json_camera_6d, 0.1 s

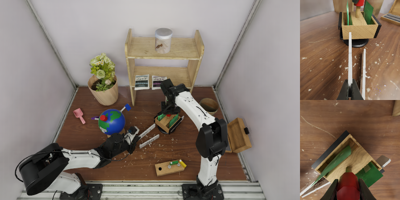R 112 75 886, 0 44 90, 100 -2 1, 30. L -67 216 856, 68 -20 71, 67 57 -48, 6. Camera 883, 0 -64 -77
{"right": {"position": [0.112, 0.075, 0.886], "rotation": [-0.025, -0.899, 0.436, 1.000, -0.021, 0.012], "gripper": 0.030}, "left": {"position": [-0.067, 0.216, 0.856], "rotation": [0.313, -0.796, -0.519, 0.666, 0.573, -0.477], "gripper": 0.006}}

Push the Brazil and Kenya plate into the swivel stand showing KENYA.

{"right": {"position": [0.113, 0.079, 0.889], "rotation": [-0.028, -0.892, 0.451, 1.000, -0.027, 0.009], "gripper": 0.014}, "left": {"position": [-0.070, 0.205, 0.862], "rotation": [0.285, -0.806, -0.519, 0.700, 0.545, -0.462], "gripper": 0.000}}
